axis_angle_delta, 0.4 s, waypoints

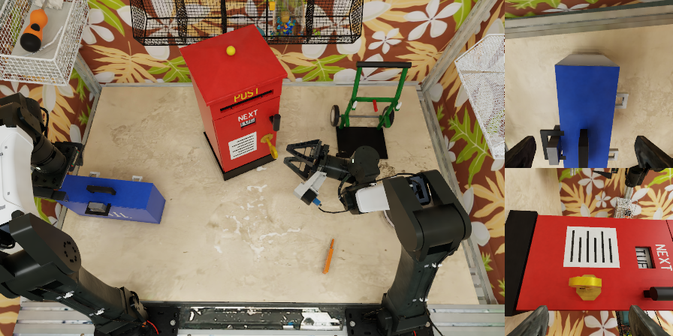R 390 -73 147, 29 96 3, -5 -2 100, 70. L 303 460 179, 1 9 -100, 99 -10 0, 92. Camera -5 10 855, 45 2 -89, 1 -100 -2

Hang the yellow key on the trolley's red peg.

right position: 1.0 3.9 -0.3; rotation: -0.34 0.93 -0.12 2.6
left gripper: 9.2
